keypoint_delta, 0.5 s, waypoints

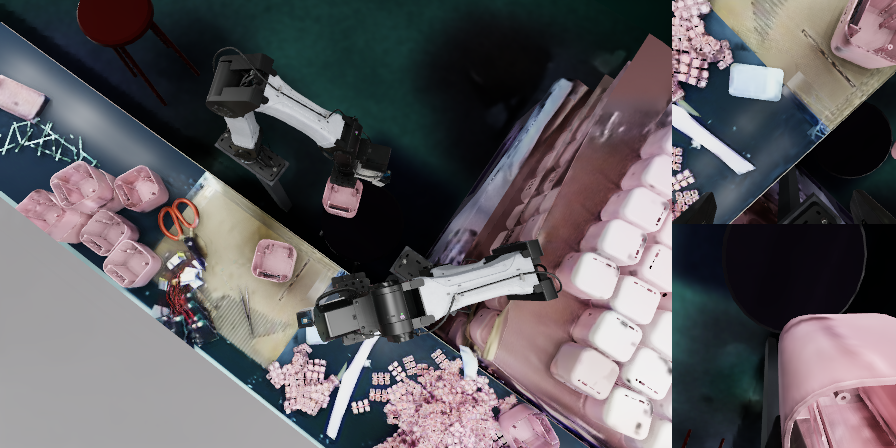R 29 968 285, 2 100 -8, -25 -7 -96, 3. L 16 770 -52, -28 96 -6, -18 1 98, 82. Camera 1728, 0 99 16, 100 0 0

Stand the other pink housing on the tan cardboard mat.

R373398494489499499492500507 L499553603585506518466505542
